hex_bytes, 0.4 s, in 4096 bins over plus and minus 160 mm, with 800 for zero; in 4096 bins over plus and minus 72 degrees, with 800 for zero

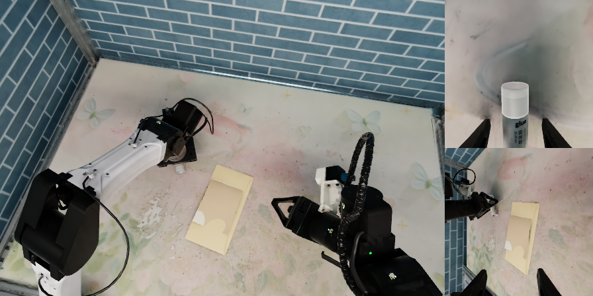R 130 593 135, -53 65 54, 71 69 -13, 51. L -129 745 319, -7 96 27, 98 1 21, 57. Camera 763, 0 91 42, 100 0 0

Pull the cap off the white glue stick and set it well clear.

7F58098027FC7FE80470C8037FE8008028057F970D
